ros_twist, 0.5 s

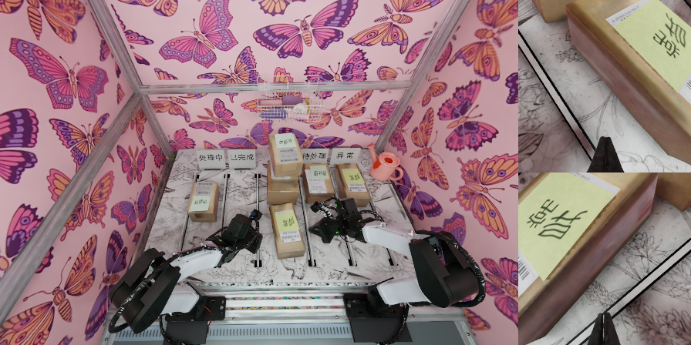R 262 -128 49, 25 65 -72, 75 -60 -27, 0. L 239 83 55, 44 -55 -71, -59 -77 24, 0. Camera -98 80 887, 62 0 -78, -1 -100 -1

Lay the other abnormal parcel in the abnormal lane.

right_twist: {linear: {x: 0.009, y: 0.045, z: -0.028}, angular: {x: -0.14, y: 0.22, z: -0.60}}
right_gripper: {position: 0.000}
left_twist: {linear: {x: -0.008, y: -0.042, z: -0.006}, angular: {x: -0.02, y: 0.01, z: -0.04}}
left_gripper: {position: 0.000}
